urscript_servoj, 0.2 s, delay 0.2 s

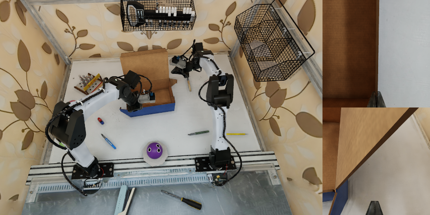R joints 4 139 122 -53 -53 -77, 519 -135 107, 14 82 -56, 99 -7 15, 0. L joints -34 102 78 -53 14 49, 293 61 99, 5 -32 -94, -99 -10 -2, 2. Camera -141 -33 889, 48 -2 -88, -6 -100 -1
servoj([0.0677, 2.4220, 2.1287, -0.9337, -0.9286, -1.3470]) # right
rq_move(255) # right
servoj([-0.5872, 1.7720, 1.3641, -0.9199, 0.2440, 0.8520]) # left
rq_move(248) # left

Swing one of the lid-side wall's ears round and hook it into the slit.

servoj([0.0677, 2.4257, 2.1369, -0.9756, -0.9307, -1.3452]) # right
rq_move(254) # right
rq_move(255) # left
